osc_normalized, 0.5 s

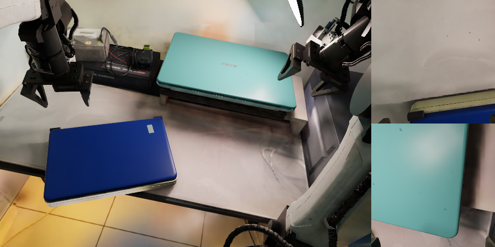R 331 -391 169, 28 21 -93, -32 -90 -30, 93. L 407 139 86, 1 -3 -100, -8 -100 3, 89. Camera -64 5 538, 62 -22 -75, -20 -97 11

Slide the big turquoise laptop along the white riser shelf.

[-0.001, -0.003, 0.000, 0.003, 0.001, -0.001, -1.00, 0.155, -0.271, 0.203, -0.101, -0.131, -0.040, -1.00]
